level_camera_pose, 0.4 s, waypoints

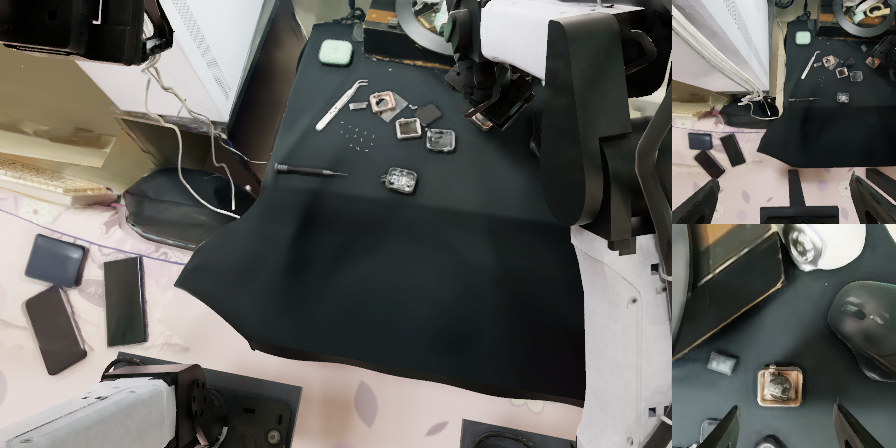R 179 626 418, 30 92 25, 65 -1 -76, 64. L -195 255 249, 9 89 44, 98 0 -20, 92. Camera 681, -8 94 34, 100 9 0
R545657354530592525565499424064 L451564312509589544598500480092

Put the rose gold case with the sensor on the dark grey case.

R545658356532591527564500423064
